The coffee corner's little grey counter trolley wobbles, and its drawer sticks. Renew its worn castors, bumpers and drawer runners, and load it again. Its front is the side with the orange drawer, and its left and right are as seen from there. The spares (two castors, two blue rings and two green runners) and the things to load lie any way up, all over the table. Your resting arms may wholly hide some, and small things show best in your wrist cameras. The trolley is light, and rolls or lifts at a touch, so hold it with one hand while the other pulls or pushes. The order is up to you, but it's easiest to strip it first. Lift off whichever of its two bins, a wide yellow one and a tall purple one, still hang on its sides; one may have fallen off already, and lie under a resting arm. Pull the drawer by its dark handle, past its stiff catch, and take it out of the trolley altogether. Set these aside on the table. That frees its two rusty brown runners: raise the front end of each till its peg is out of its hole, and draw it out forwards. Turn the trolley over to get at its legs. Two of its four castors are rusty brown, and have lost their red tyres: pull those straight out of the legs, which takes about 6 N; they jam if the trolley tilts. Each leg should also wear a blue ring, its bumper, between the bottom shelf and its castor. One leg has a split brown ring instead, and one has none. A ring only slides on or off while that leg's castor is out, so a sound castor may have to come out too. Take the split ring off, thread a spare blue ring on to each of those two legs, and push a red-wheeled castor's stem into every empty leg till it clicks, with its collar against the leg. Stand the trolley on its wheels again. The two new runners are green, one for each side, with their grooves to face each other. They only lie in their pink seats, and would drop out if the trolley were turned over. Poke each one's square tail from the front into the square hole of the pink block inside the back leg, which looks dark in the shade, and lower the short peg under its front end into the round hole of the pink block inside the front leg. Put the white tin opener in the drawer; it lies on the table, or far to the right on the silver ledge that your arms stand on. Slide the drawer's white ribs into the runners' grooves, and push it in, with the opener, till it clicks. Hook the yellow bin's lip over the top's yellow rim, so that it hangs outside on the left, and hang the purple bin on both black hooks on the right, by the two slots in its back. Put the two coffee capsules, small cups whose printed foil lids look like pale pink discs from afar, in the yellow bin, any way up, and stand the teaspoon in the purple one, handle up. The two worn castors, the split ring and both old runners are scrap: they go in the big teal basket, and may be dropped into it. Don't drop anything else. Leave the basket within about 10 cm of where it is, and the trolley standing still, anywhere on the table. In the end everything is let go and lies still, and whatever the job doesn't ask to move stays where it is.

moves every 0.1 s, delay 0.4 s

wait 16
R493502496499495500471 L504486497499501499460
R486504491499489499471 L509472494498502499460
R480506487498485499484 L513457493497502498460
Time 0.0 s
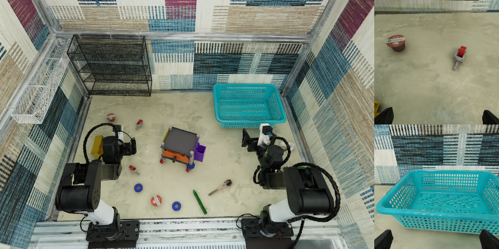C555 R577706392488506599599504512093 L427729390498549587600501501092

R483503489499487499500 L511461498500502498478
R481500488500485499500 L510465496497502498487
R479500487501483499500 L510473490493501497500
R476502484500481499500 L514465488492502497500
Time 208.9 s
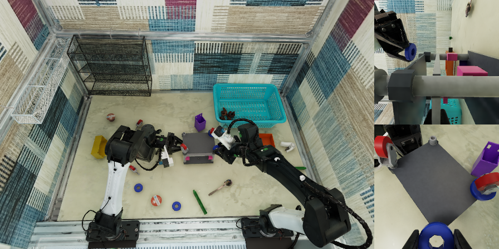C555 R532709368440567543558500581037 L504724378599499484501600501006

R499516499497501498500 L492507507496496501496
R497517500497501497500 L492507507496496502496
R496517500497500497500 L492507507496496502496
R496517501497500497500 L492506507497496501496
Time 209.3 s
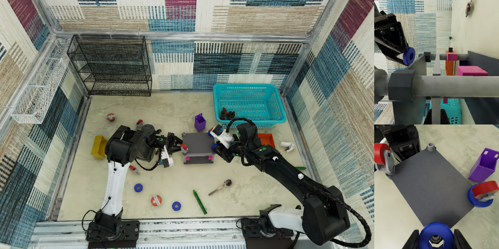C555 R531708370439565546559498581037 L504724378599499484501600501006

R499517501497501497500 L491506507497496501496
R501518501498501498500 L492506507497496501496
R502517501498501498500 L492507507496496501496
R502517499498501498500 L492507507496496501496
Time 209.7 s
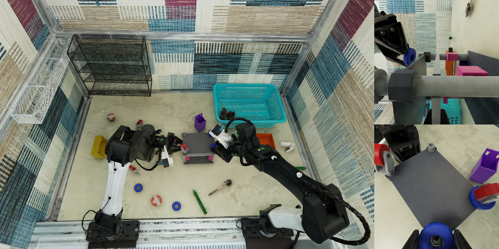C555 R530709370439565545559499581037 L504724378599499484501600501006

R503519498497501497500 L492507507496496501496
R503519497496501497500 L492507507496496501496
R503519496496501497500 L492507507496496501496
R503519496496501497500 L492507507496496502496
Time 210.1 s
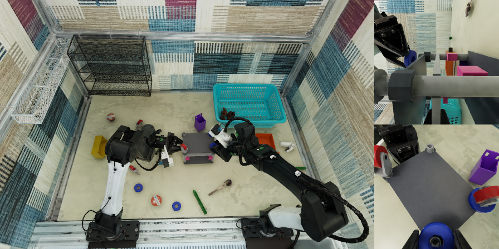C555 R530709371439564546559498581037 L504724378599499484501600501006

R503517496496501497500 L492507507496496502496
R502510498 L492506507497496501496
R502509498 L492506507497496501496
R502509498 L492506507497496501496
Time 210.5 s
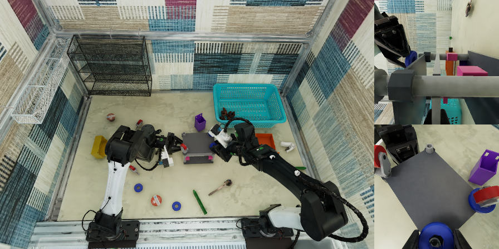C555 R530711371440566545559499581037 L504724378599499484501600501006

R502509498 L492507507496496501496
R502509498 L492507507496496501496
R502509498 L492507507496496501496
R502509497498500498500 L492507507496496502496
R502509497498500498500 L492506506496496502496
R502509497497500498500 L492506506497496501496
R502509496497500498500 L492506506497496501496
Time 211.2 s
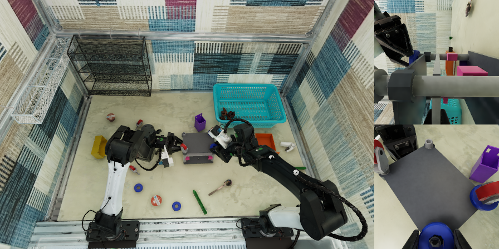C555 R530711372440565546559498580037 L504724378599499484501600500006

R502509496497500498500 L492506506497496501496
R503508495 L492507506496496501496
R505508494498500499500 L492507506496496501496
R506507493 L492507506496496501496
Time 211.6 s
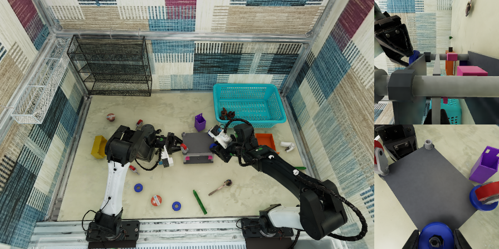C555 R530711372440565546559498580037 L504724378599499484501600501006

R507507492498500500500 L492507506496496501496
R507507492 L492507506496496501496
R505507492497499499500 L492507506496496501496
R504508492496499499500 L492507506496496501496
R502509492496499499500 L492506506496496502496
R501510492496499499500 L492507506496496502496
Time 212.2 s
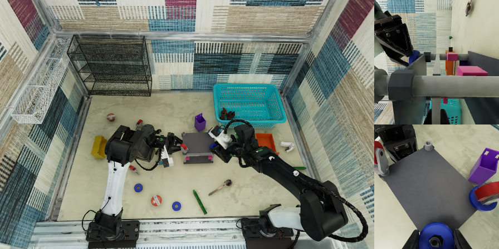C555 R530711372439563548560497580037 L504724378599499484501600501006

R500510493496499499500 L492506506497496501496
R502510494495499499500 L492506506497496501496
R502510494495499499500 L492506506497496501496
R502510494495499498500 L492507506496496501496
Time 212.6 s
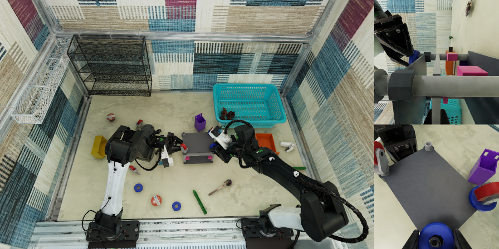C555 R530711372439563548560497580037 L504724378599499484501600501006

R502510494495499499500 L492507506496496501496
R502510494495499499500 L492507506496496501496
R502510494495499499500 L492507506496496501496
R502510494495499499500 L492507506496496501496
R502510494495499499500 L492507506496496501496
R502510494495499498500 L492507506496496502496
R502510494495499498500 L492507506496496502496
R502510494495499499500 L492506506497496501496
R502510494495499499500 L492506506497496501496
R502510494495499499500 L492506506497496501496
R502510494495499498500 L492507506496496501496
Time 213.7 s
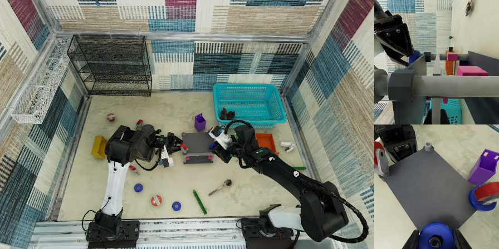C555 R530711372439563548560497580037 L504724378599499484501600501006

R501507495496499499500 L492507506496496501496
R501505497498499499500 L492507506496496501496
R501502499499500499500 L492507506496496501496
R500499500500500500500 L492507506496496501496
R500496500 L492506506496496501496
R500492500 L492506506496496502496
R505492497 L492507506496496502496
R509492495499500500500 L492506506497496501496
R509492494 L492506506497496501496
R510491491 L492506506497496501496
R510490490 L492507506496496501496
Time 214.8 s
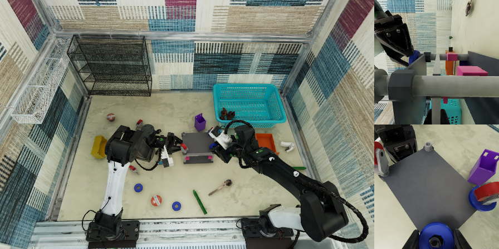C555 R530711372439563548560497580037 L504724378599499484501600501006

R510489490500498501500 L492507506496496501496
R509487490501498502500 L492507506496496501496
R507487490501497503500 L492507506496496501496
R505486489501496503500 L492507506496496501496
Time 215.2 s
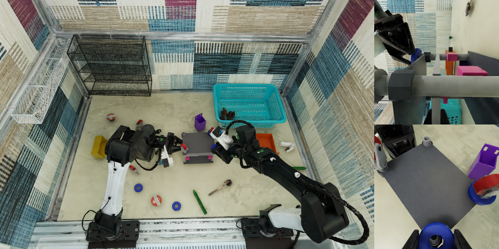C555 R532712370440565547561498579037 L504724378599499484501600501006

R503485491502496503500 L492507506496496501496
R500485493502496503500 L492507506496496502496
R499485494503496504500 L492507506496496502496
R498486495503496504500 L492506506497496501496
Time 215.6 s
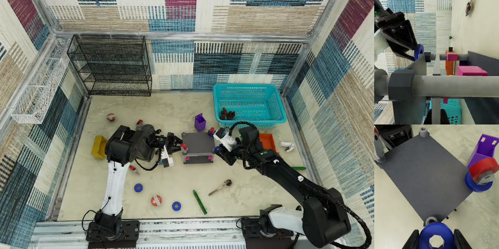C555 R536713369442566547562499578037 L504724378599499484501600501006

R498485496503496504500 L492506506497496501496
R497484497504496503500 L492506506497496501496
R498485498503497503500 L492507506496496501496
R498489499502498502500 L492507506496496501496
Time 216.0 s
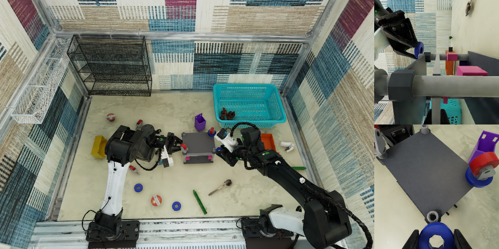C555 R536713368442567546562500579037 L504724378599499484501600501006

R498493501 L492507506496496501496
R499494502 L492507506496496501496
R499494503 L492507506496496501496
R499495503 L492507506496496502496
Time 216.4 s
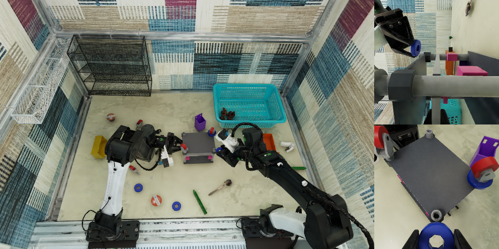C555 R536710366439565546560500580037 L504724378599499484501600501006

R500497502 L492507506496496502496
L492506506497496501496
L492506506497496501496
L492506506497496501496
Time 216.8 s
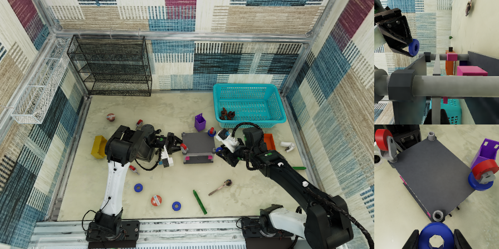C555 R536709366438564546559500581037 L504724378599499484501600501006

R495502503 L492507506496496501496
R491505506501499500500 L492507506496496501496
R488507509 L492507506496496501496
R486508512 L492507506496496501496
R489505511 L492507506496496501496
R493503510 L492507506496496502496
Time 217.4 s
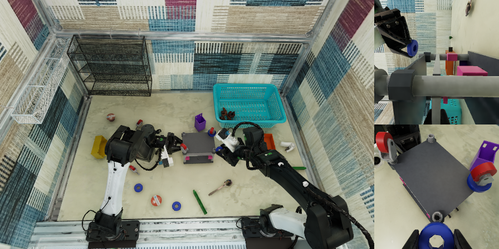C555 R535709367438564546559500581037 L504724378599499484501600501006

R496503508502502500500 L492507506496496502496
R497503506 L492506506497496501496
R497504505 L492506506497496501496
R496505505 L492506506497496501496
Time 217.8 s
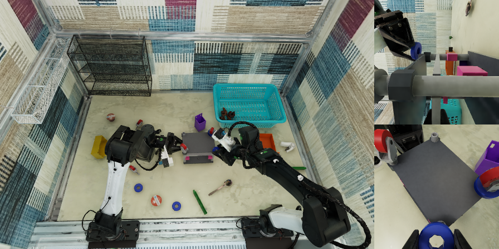C555 R532712368437564544557500582037 L503724378599499484501600501006

R495505506 L492507506496496501496
R494505507 L492507506496496501496
R493504508 L492507506496496501496
R496505508 L492507506496496501496
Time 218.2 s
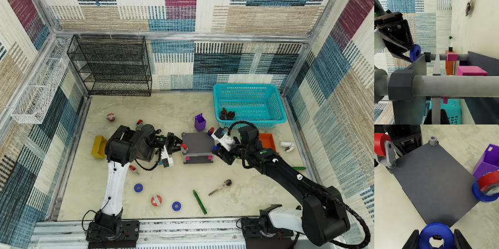C555 R532711369437563544557499582037 L504724378599499484501600501006

R498507507501503500500 L492507506496496501496
R500508506501503500500 L492507506496496501496
R500509504500503500500 L492507506496496502496
R501510503499503499500 L492507506496496502496
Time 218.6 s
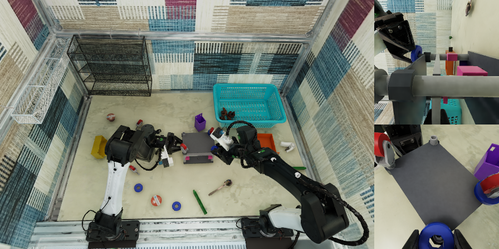C555 R531712370437564544557499582037 L503724378599499484501600501006

R501512501498503499500 L492506506497496501496
R502512501498503498500 L492506506497496501496
R502512501498502498500 L492506506497496501496
R501511500 L492507506496496501496
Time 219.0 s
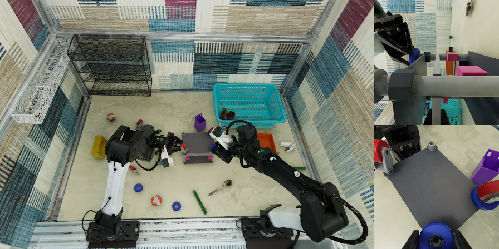C555 R530711371436562546557498582037 L503724378599499484501600501006

R501511498 L492507506496496501496
R502511497498501498500 L492507506496496501496
R502511497497501498500 L492507506496496501496
R502511496497501498500 L493507505496497502496
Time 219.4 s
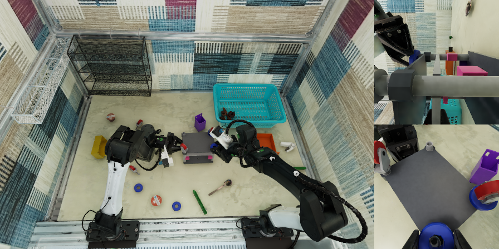C555 R530711372437562547558498581037 L503724378599499484501600501006

R502511495496500498500 L493507505496497502496
R502511495497500498500 L493506505497497501496
R502511495497500497500 L493506505497497501496
R502511495497500497500 L493506505497497501496
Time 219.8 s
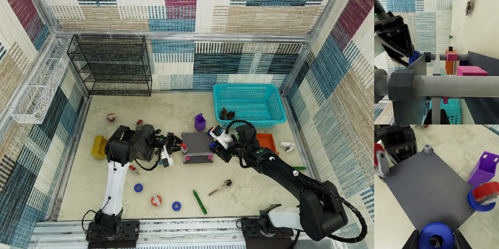C555 R530711372437561548559498581037 L503724379599499485501600500006

R503511495496500497500 L493506505497497501496
R503511495496500497500 L493507505496497501496
R503511495496500498500 L493507505496497501496
R504510493496499497500 L493507505496497501496
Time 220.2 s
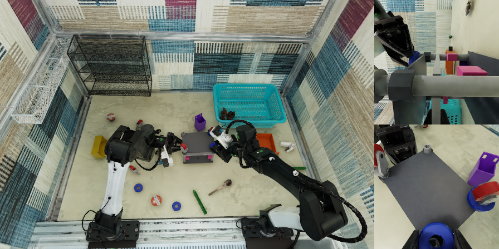C555 R530711373437560549559497580037 L503724379599499485501600501006

R505509492495499497500 L493507505496497501496
R505509492495499497500 L493507505496497501496
R505509492495499497500 L493507505496497501496
R503510492495499497500 L493507505496497502496
R501511492495499497500 L493507505496497502496
R500512493495499497500 L493506505497497501496
R500512494495498497500 L493506505497497501496
R500512494495498497500 L493506505497497501496
R500512494495498497500 L493507505496497501496
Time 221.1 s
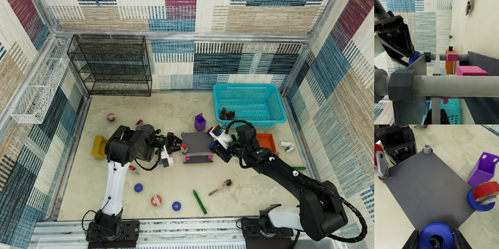C555 R530711373437560549559497580037 L503724379599499485501600501006

R500512493495498497500 L493507505496497501496
R500512493495498497500 L493507505496497501496
R500512493495498497500 L493507505496497501496
R500512493495498497500 L493507505496497501496
R500512493495498497500 L493507505496497501496
R500512493495498497500 L493507505496497502496
R500512493495498497500 L493507505496497502496
R500512493495498497500 L493506505497497501496
R500512493495498497500 L494506505497497501496
R500512493495498497500 L493506505497497501496
R500512493495498497500 L493506505497497501496
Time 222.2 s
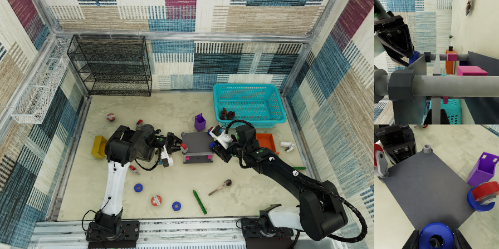C555 R530711373437560549559497580037 L503724379599499485501600501006

R501509496496499498500 L493507505496497501496
R502506498498500498500 L494507505496497501496
R502502499499500499500 L493507505496497501496
R502499501500500500500 L493507505496497501496
R501495500 L494507505496497501496
R501492500 L493507505496497501496
R505492497499500499500 L493507505496497502496
R509492494 L493507505496497502496
R508492494 L494506505497497501496
R509492492498499498500 L493506505497497501496
R510490492 L493506505497497501496
R510486494501499500500 L493506505497497501496
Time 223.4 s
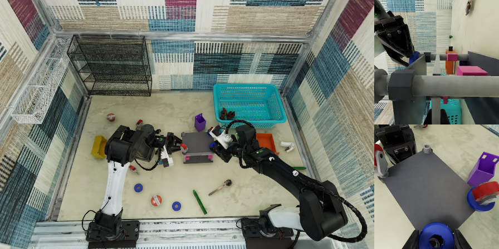C555 R530711372437561549559497580037 L503724379599499485501600501006

R511487492500499500500 L493507505496497501496
R510487492 L493507505496497501496
R508486492500498501500 L493507505496497501496
R506486493501497501500 L493507505496497501496
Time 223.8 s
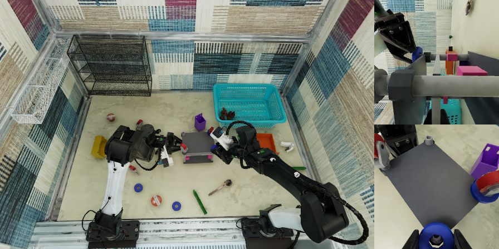C555 R532712370439564546560499580037 L503724379599499485501600501006

R503485495502497502500 L493507505496497501496
R500485497503497502500 L493507505496497502496
R500484498503497503500 L493506505496497502496
R499483499504497503500 L494506505497497501496
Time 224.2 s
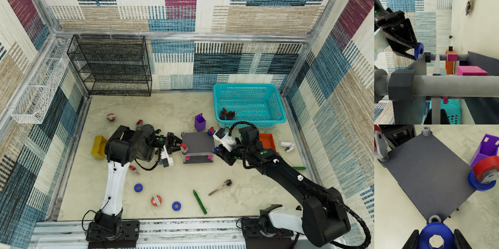C555 R535713368441567545561500579037 L503724379599499485501600501006

R498482500504497504500 L493506505497497501496
R498482501504497504500 L493506505497497501496
R497485501504498503500 L493506505496497501496
R497489502503498502500 L493507505496497501496
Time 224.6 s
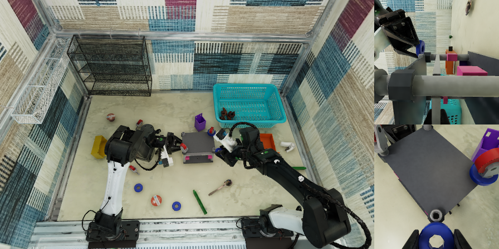C555 R536713367442568544561500580037 L503724379599500485501600501006

R497491502 L493507505496497501496
R498494502 L493507505496497501496
R499498502 L494507505496497501496
L494507505496497501496
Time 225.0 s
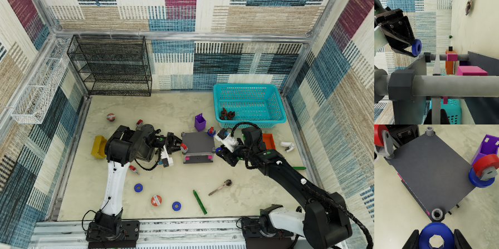C555 R536711367439565545559500581037 L503724379599499485501600501006

L493507505496497501496
L493507505496497502496
R496503503 L494507505496497502496
R491506505500500501500 L494506505497497501496
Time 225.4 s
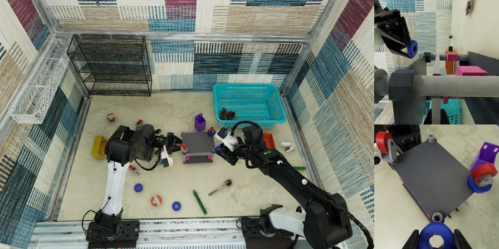C555 R535709367438564545558499581037 L503724379599499485501600501006

R488508509 L493506505497497501496
R487510511501500501500 L493506505497497501496
R490507509 L494506505496497501496
R494505508 L494506505496497501496
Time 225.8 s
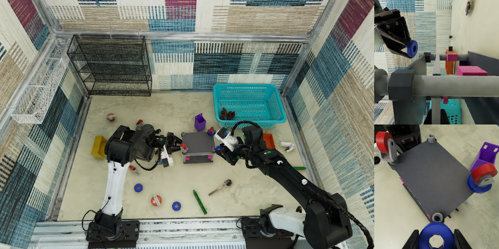C555 R535709368438564545558499581037 L503724379599499485501600501006

R496506506 L493507505496497501496
R498507504 L493506505496497501496
R499508503 L494506505496497501496
R498509503 L494507505496497501496
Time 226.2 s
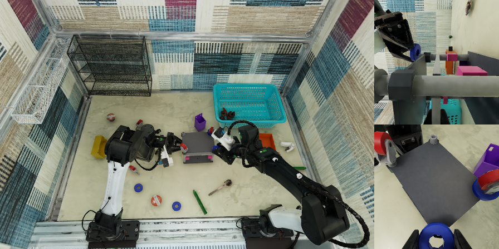C555 R532711369436563544556499583037 L503724379599499485501600501006

R497510503 L493507505496497501496
R495510504 L493506505496497501496
R495509504 L494507505496497501496
R498510505499503500500 L494507505496497502496
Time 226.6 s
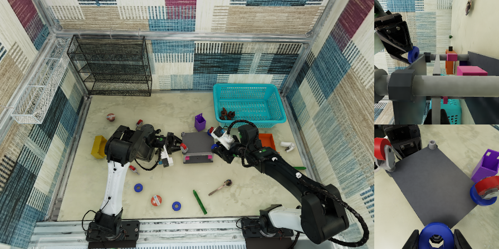C555 R531710370436562545556498583037 L503724379599499485501600501006

R500511505500503500500 L494507505496497502496
R501511505500503499500 L494506505497497501496
R502512503499503499500 L493506505497497501496
R503512501498503499500 L493506505497497501496
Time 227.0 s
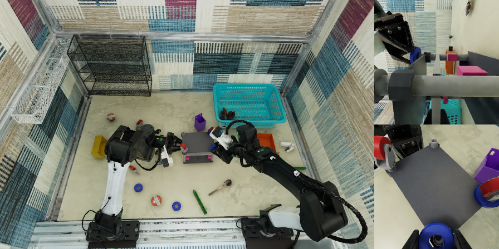C555 R530712371436563544556499583037 L503724379599499485501600501006

R503513501498503499500 L494506505497497501496
R503513500498503499500 L494507505496497501496
R503513500498503498500 L493507505496497501496
R503513499498503498500 L493507505496497501496
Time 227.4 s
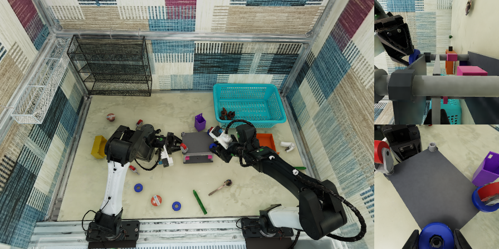C555 R529711372435561545556498583037 L503724379599499485501600501006

R504513499497503498500 L493506505496497501496
R504513498497502497500 L494507505496497501496
R504513497496502497500 L494507504496497501496
R504513497496501496500 L494507504496497501496
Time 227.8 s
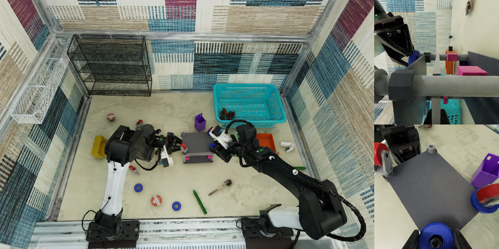C555 R529711372435560546557498582037 L503724379599499485501600501006

R504513497496501497500 L494507504496497501496
R504513496496501497500 L494507504496497502496
R503513496496501497500 L494507504496497502496
R505512495496501496500 L494506504497497501496
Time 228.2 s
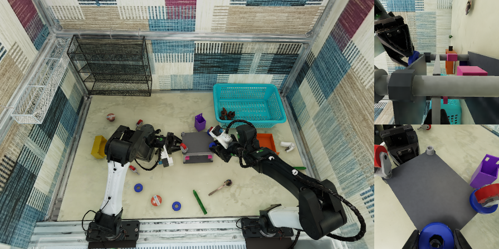C555 R529711373435559547557498582037 L503724379599499485501600501006

R506512495496501496500 L494506504497497501496
R506511494496500496500 L494506504497497501496
R507511493496500496500 L494506504496497501496
R507511493496500496500 L494507504496497501496
R507511493496500496500 L494507504496497501496
R505512493496500496500 L494507504496497501496
R503513493496500495500 L494507504496497501496
R502513494496500496500 L494507504496497501496
R502514495496500496500 L494507504496497501496
R502514495496500496500 L494507504496497501496
R502514495496500496500 L494507504496497502496
R502513495496500496500 L494507504496497502496
R502513495496500496500 L494506504497497501496
R502514495496500496500 L494506504497497501496
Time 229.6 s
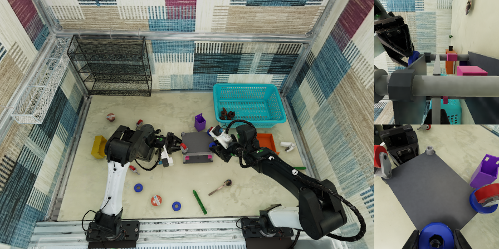C555 R529711373435559547558498582037 L503724379599499485501600501006

R502514495496500496500 L494506504497497501496
R502514495496500496500 L494506504496497501496
R502513495496500496500 L494507504496497501496
R502514495496500496500 L494507504496497501496
R502514495496500496500 L494507504496497501496
R502513495496500496500 L494507504496497501496
R502513495496500496500 L494506504496497501496
R502513495496500496500 L494507504496497501496
R503510496497500497500 L494507504496497502496
R503506498498500498500 L494507504496497502496
R502503499499500499500 L494506504497497501496
R502499501500501500500 L494506504497497501496
R502496501 L494506504497497501496
R502492501 L494507504496497501496
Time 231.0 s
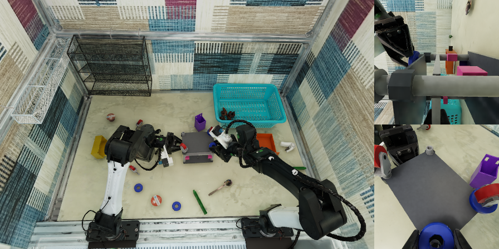C555 R529711373435559547558498582037 L503724379599499485501600501006

R506492498499501499500 L494507504496497501496
R510492495 L494506504496497501496
R509492494 L494507504496497501496
R510492492499500498500 L494507504496497501496
R509490492 L494507504496497501496
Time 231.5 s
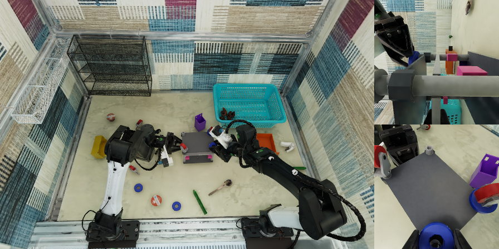C555 R529711373435559547558498582037 L503724379599499485501600501006

R509488492501498499500 L494507504496497501496
R509487492 L494507504496497501496
R508488492501497500500 L494507504496497501496
R507488491501497500500 L494507504496497502496
